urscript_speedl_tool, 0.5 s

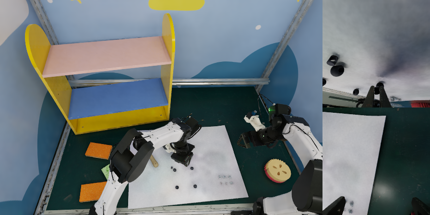R 407 757 430, -26 93 26, 94 18 29, 92. L 130 841 360, 28 93 -25, 62 2 78, 8. Camera 875, 1 77 64, 100 -2 0

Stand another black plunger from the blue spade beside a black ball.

speedl(in_tool([0.000, 0.000, 0.000, 0.00, 0.00, 0.00]), a=5) # right
rq_move(0) # right
speedl(in_tool([0.001, -0.001, 0.005, 0.00, 0.00, 0.00]), a=5) # left
rq_move(241) # left
